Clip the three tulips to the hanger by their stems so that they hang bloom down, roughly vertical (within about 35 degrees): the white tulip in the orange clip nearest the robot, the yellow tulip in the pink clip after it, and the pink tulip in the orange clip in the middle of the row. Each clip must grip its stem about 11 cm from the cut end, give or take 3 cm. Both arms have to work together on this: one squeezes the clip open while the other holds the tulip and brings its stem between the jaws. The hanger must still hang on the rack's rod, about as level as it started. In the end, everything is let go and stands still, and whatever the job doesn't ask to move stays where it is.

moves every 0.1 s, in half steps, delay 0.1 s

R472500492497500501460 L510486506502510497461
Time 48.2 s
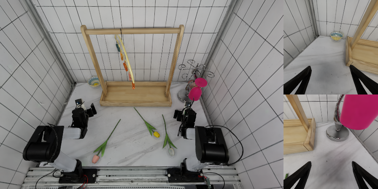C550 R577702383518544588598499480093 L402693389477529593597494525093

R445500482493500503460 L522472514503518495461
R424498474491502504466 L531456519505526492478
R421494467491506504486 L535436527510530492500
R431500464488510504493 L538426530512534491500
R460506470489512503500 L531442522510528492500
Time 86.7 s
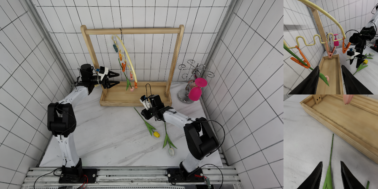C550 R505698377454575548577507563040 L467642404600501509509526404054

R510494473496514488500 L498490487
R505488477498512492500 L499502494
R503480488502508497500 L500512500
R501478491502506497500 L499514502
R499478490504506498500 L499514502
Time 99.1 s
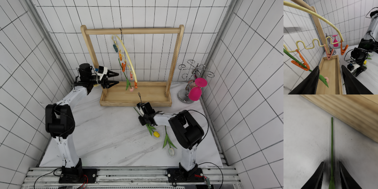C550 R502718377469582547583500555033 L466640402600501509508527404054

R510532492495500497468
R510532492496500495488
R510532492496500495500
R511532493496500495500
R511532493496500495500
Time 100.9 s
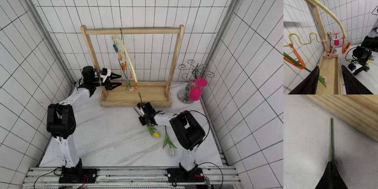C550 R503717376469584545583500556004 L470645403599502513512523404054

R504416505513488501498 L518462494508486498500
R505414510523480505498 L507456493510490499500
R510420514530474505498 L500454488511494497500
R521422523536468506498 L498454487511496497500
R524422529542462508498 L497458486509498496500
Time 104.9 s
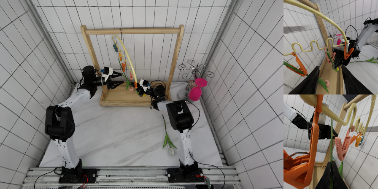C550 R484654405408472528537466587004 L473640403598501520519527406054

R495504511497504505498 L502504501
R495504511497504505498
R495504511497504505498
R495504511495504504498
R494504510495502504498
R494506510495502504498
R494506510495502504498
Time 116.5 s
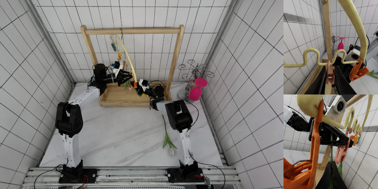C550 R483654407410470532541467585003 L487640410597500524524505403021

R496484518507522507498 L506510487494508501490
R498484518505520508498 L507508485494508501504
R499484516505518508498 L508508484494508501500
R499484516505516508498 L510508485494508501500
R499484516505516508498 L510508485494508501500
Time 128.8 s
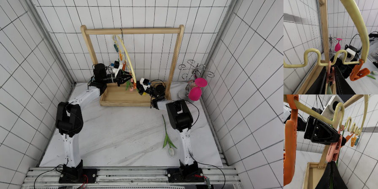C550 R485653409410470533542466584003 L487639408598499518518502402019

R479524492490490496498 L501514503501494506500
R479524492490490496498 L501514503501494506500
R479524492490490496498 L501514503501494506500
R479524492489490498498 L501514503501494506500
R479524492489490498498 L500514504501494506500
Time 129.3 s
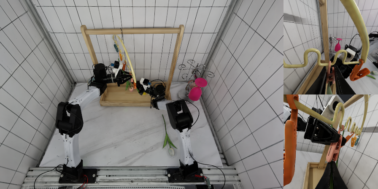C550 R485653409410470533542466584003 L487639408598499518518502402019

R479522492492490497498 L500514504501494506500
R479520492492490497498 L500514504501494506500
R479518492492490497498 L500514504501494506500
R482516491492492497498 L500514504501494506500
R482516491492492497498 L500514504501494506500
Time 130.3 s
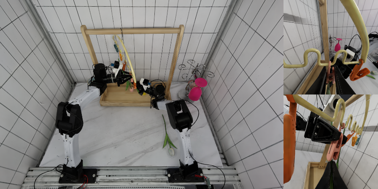C550 R485654409410471532541466585003 L487639407598499518518502402019

R489514495494494499498 L500514504501494506500
R489512495494494499498 L500514504501494506500
R488512497496496500498 L500514504501494506500
R488510497 L500514504501494506500
R489510498 L500514504501494506500
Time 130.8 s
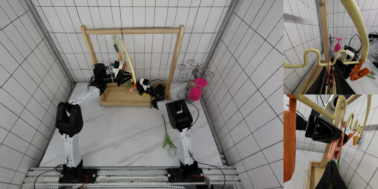C550 R484655409409472531540467586003 L487639407598499518518502402019

R490508496 L500514504501494506500
R489506495 L500514504501494506500
R489506495 L501514506501494506500
R490506496 L501514506501494506500
R490506496 L500514504501494506500
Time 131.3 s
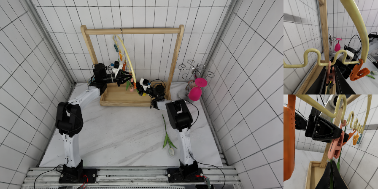C550 R484655409409472531540468586003 L487639407598499518518502402019

R490506496 L500514504501494506500
R490506496 L501514506501494506500
R489506495 L501514506501494506500
R490506496 L500514504501494506500
R490504496 L500514504501494506500
R492502497 L501514506501494506500
R494502499 L501514506501494506500
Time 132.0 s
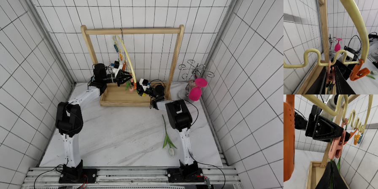C550 R484656409409472531539468586003 L487639407598499518518502402019

R494502499 L501514506501494506500
R495502497 L501514506501494506500
R495504497 L501514506501494506500
R495502497 L501516506501494506500
R499502494497494501498 L501514506501494506500
R503500492496492500498 L501514506501494506500
R504500490496490500498 L501516506501494506500
R505498489496490500498 L501514506501494506500
R505496489497492501498 L501514506501494506500
R507496493500494500498 L501514506501494506500
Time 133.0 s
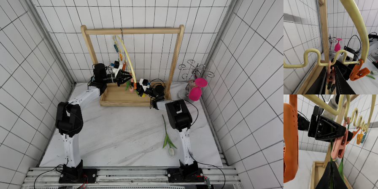C550 R483656407408473528535471589003 L487639407598499518518502402019

R514496497 L501514506501494506500
R516496501 L500516507501494506500
R520496503 L500514507502494504500
R522496502 L500516507502494504500
R520496503 L500516507501494506500
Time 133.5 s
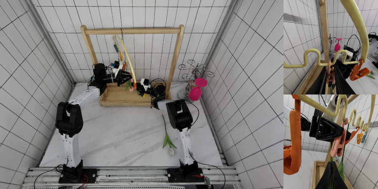C550 R485656407407474526533472590003 L487639407598499518518502402019

R518496502 L501516506501494506500
R512496500 L500516507501494506500
R508498498 L500514507502494504500
R506498499 L500514507502494504500
R506498499 L500516507502494504500
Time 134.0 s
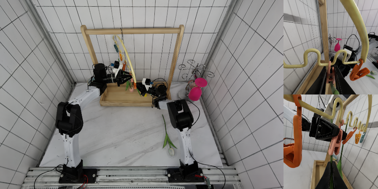C550 R487656408407474526533472590003 L487639407598499517517502402019

R507498500 L500516507501494506500
R506498501 L500516507501494506500
R506498501 L500516507501494506500
R506498501 L500514507502492504500
R506498501 L500516507501492506500
R506498501 L500516507501492506500
R504498500 L500516507501492506500
L500516507502492504500
L500516507501492506500
L500516507501492506500
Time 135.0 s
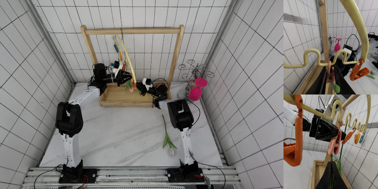C550 R487656408407473526533471590003 L487639407598499517517502402019

L500516507501492506500
R500498500 L500516507502492504500
R500494500500502504498 L500516507502492504500
R500492500 L500516507501494506500
R501492503 L500516507501492506500
R501494503 L500516507501492506500
R501494503 L500516507501492506500
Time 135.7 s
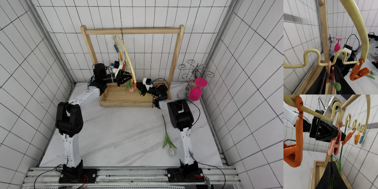C550 R488655407407473525533472590003 L488639407598499517517502402019

R501494503 L500516507501492506500
R501494503 L500516507501492506500
R501494503 L500516507501492506500
R501494503 L500516507501492506500
R501496503 L499516509501492506500
L499516509501492506500
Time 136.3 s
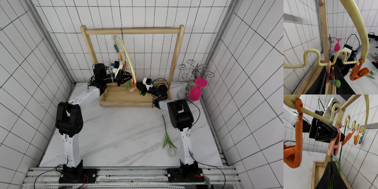C550 R488655407408472526534471590003 L488639407599499517517502402019

L500516507501492506500
L499516509501492506500
L499516509501492506500
L500516507502492504532
L500516507501492506532
L496510514505490503519
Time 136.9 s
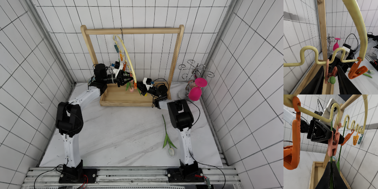C550 R488654408408471527535471589003 L489641405599500514514498401040

L483496527512484503500
R497504501 L481490531516482501500
L480490532518480502500
L480488528519480500505
L482488522519480500505
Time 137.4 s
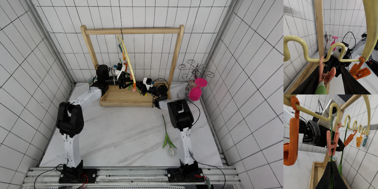C550 R488654408408471527535471589003 L491643403599502511511494401050

L483488520519480500500
L482476522522480499500
R501504503 L481466523524480499500
R501504503 L480464525524480499500
R499504502 L480464525524480499500
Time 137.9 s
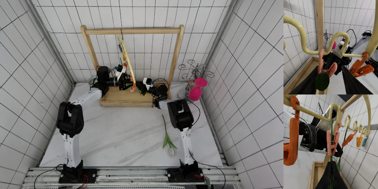C550 R488654408408471526535471589003 L491646403599503511511491401053

L480464525524480499500
L480464525524480499500
R501504503 L480464525524480499500
R501504503 L482464522524480499500
L484466518522484499500
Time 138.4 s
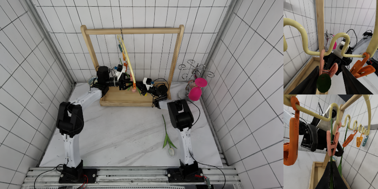C550 R488654408408471526535471589003 L491645404599503513513494401053

L486474515517486499500
L489484514512490500500
L489488514507490500500
L489488514507490500500
L489490514506490499500
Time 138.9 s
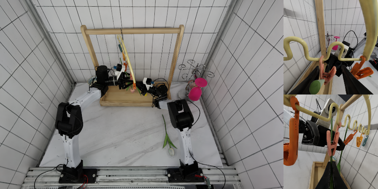C550 R488654408408471526535471589003 L490643404599502515515499401053

L490488513506492499500
L490488513506492499500
L490488513506492499500
L490490513506492499500
L489490514504492500500
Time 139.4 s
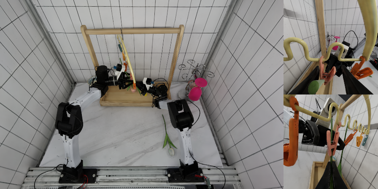C550 R488654408408471527535471589003 L490643404599502515515500401053

L489490514504492500500
L489490514504490500500
L489492514504490500500
L489490514504490500500
L490490513504492500500
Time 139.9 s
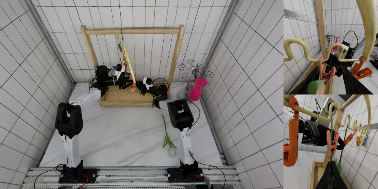C550 R488654408408471527535471589003 L490643404599501515515500401053

L490490513504492500500
L490490513503492499500
L490490513503492499500
L490490513503492499500
L489490514504492500500
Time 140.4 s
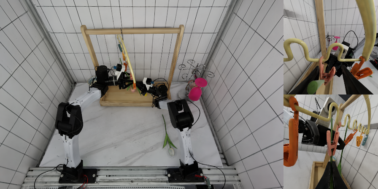C550 R488654408408471527535471589003 L490643404599501515515500401053

L489490514504492500500
L490492513503492499500
L491490511503492499500
L492490509503494499500
L492490509503494499500
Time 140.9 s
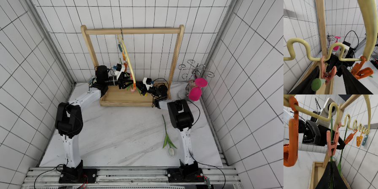C550 R488654408408471527535472589003 L490643404599502516516500401053

L493490507503494499500
L492490509503494499500
L492490509503494499500
L493490507503494499500
L493490507503494499500
L493490507503494499500
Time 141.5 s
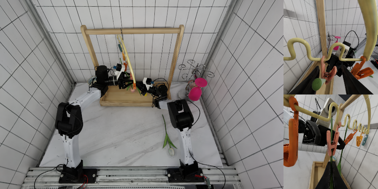C550 R488654408408471527535472589003 L490643405599502517517500401053

L491490506504494500500
L491490506504494500500
L491492506
L494494506
L494498506
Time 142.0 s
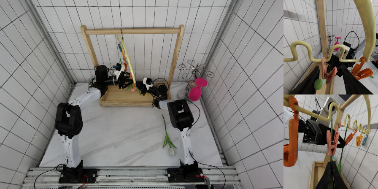C550 R488654408408471527535472589003 L490642405598501517517501402053

L494498506
R501500498500500500538 L494498506
R501500498500500500538 L494498506
R500498500500500500525 L494498506
R500492500 L495498504
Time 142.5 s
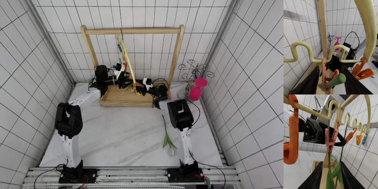C550 R488655408408472527535472590040 L489642405598501518518501402053

R501490498 L496498502
R501488498
R499488497
R525488490503502502500 L475500494
R553488483502506501500 L450500490
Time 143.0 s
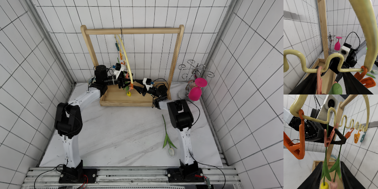C550 R488656408408472527535473590040 L489641405598501519519502402053

R571486476496508500500 L425498484503502499500
R581462468494508499500 L418494477506504499500
R560430464503504499500 L439494474507508500500
R546426456498502496500 L473500453520512503500
R540446454485504493500 L502504433530516505500
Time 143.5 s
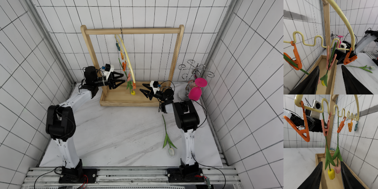C550 R501663407410479538541486590040 L474641404597502523523503403053

R539476449473508490500 L513510419536516506500
R540484452469512490500 L519506417542516505500
R542492455470518488500 L521502428537514504500
R540496459468522487500 L521502440533514504500
R536502457469526485500 L518502459524510503500
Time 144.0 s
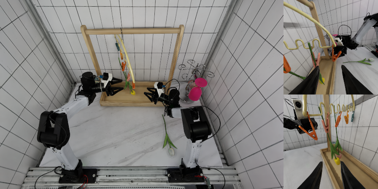C550 R509665397412495548547506588040 L473643391598502519518522404053

R536504457469528485500 L514504473516508501500
R535510456470528484500 L513506482509508501500
R535514456471528482500 L512506489504508500500
R533516455472530480500 L512504491503506499500
R531518451473530479500 L512504491500506500500
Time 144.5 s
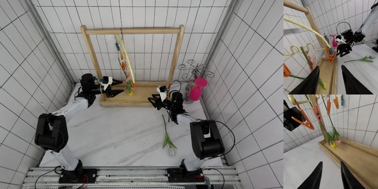C550 R516671389423518562564522573040 L474642387598501517516531406053

R527518449473530479500 L512504491498506499500
R528520447474530477500 L512506491498506499500
R531522446475532475500 L512506491498506499500
R534524446475532475500 L511506490497506501500
R534524446475532475500 L511506490497506501500
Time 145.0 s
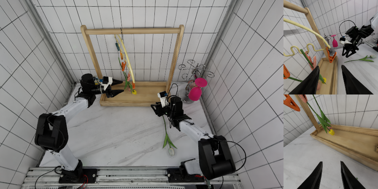C550 R521679379441542569581525553040 L474642387598501517516532407053

R537522448475532475500 L512506491497506501500
R536522447475532472500 L512506491496506500500
R537522445476534471500 L512506491496506500500
R539520444479534470500 L511506493496506500500
R540514447481534469500 L511506493496506500500
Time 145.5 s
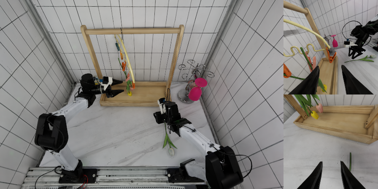C550 R527689367465567566593518532040 L474642387598501517516532407053

R542508451484532469500 L511506493496506500500
R541504453484532469500 L511506493496506500500
R539498456487530468500 L511506493496506500500
R534492465489526472500 L511506493496506500500
R528490475493522477500 L510506492496506500500
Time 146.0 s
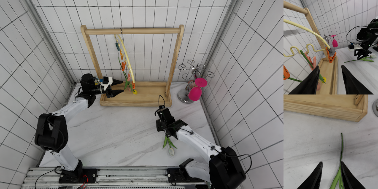C550 R533698355493583556599499515040 L474642387599501517516532407053

R523492479496518481500 L508506495
R517488485498516485500 L503506499
R511484490500512488500 L502506501
R508480495503510492500 L502506501
R502476501505508496500 L502506501
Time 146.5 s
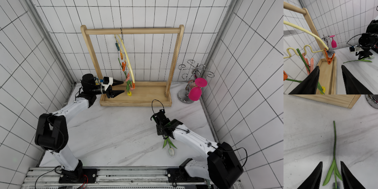C550 R538702349511587547599484506040 L475642386599501515514532406053

R499474502506506499500 L501506503
R496476502504504498500 L501506503
R497478501505504496500 L501506503
R495478504506504499500 L501506503
R494476506507502500500 L501506503
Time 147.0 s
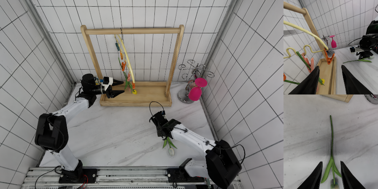C550 R540703346518588544598479503040 L475642386599501515514531406053

R495474508506502501500 L501506503
R491474511508502503500 L501506503
R490474513508500503500 L501506503
R490472513510500504500 L501506503
R489472514510498504500 L501506503
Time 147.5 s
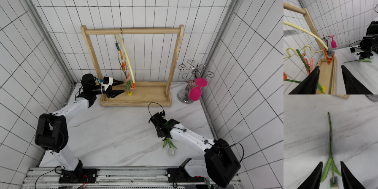C550 R541704345521588542597477502040 L475642386599501515514531406053

R487472513510498506500 L501506503
R487472513510498506500 L501504503
R487472513510498506500
R487472513510498506500
R487472513510498506500
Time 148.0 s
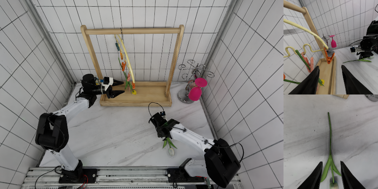C550 R541704345521588542597476501040 L475643386599501515514531406053

R487472513510498506500
R489472514508498505500
R491476511508500505500
R496486507
R499494502
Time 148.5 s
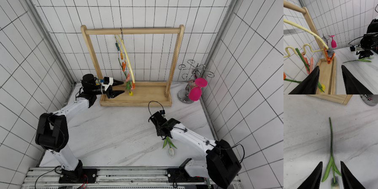C550 R539701347519587545598478501040 L475643386599501515514531406053

R499494502
R499494502
R499494502
R499494502
R499494502
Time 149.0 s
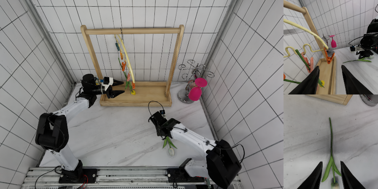C550 R539701347519587545598478501040 L475643386599501515514531406053

R499494502
R499496502
hold
hold
hold
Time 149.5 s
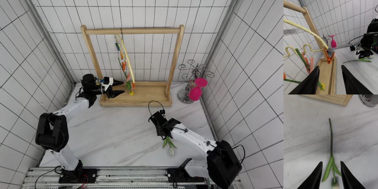C550 R539700347518587546598479501040 L475643386599501515514531406053

hold
hold
hold
hold
hold
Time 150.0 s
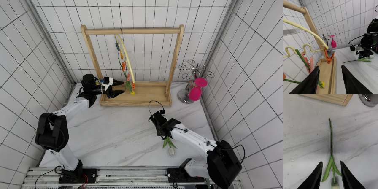C550 R539700347518587546598479501040 L475643386599501515514531406053

hold
hold
hold
hold
hold
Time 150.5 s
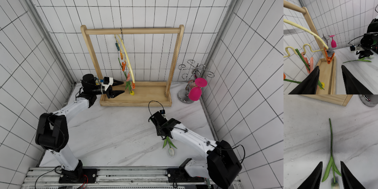C550 R539700347518587546598479501040 L475643386599501515514531406053

R507522511500500500484
R516546524500502500484
R520572524498502499491
R524588515495500497500
R515584510494496499500
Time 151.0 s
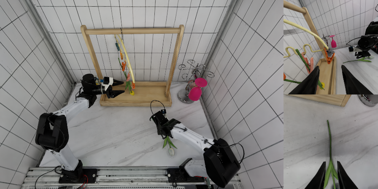C550 R542705350520586547598479498025 L475643386599501515514531406053

R506558509
R502550508499494502500
R502546501498494503500
R505550496494496501500
R507548493493496500500
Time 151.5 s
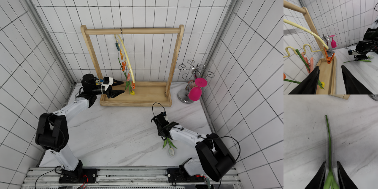C550 R543713352520586548598479498025 L475643386599501515514531406053

R504540493493496500500
R505538492493496500500
R506538490493496500500
R506542487493496500500
R507542485491498499500
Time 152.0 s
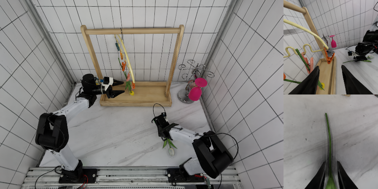C550 R544717353519585549598479498025 L475643386599501515514531406053

R506538487491498499500
R505532489491498499500
R508532484491498499500
R509532482489498498500
R510532480489498498500
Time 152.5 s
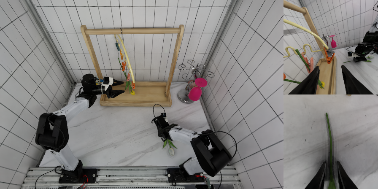C550 R544718354519584550598480498025 L475643386599501515514531406053

R511532479487496499488
R511532479487496499488
R509532478488498497494
R507530478489496498500
R507530478488498497500
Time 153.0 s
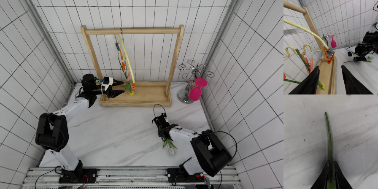C550 R544718354518585550598480498013 L475643386599501515514531406053

R508530479488498497500
R508530479488498497488
R508530479488498497488
R508528479489498498500
R508528479489498498500
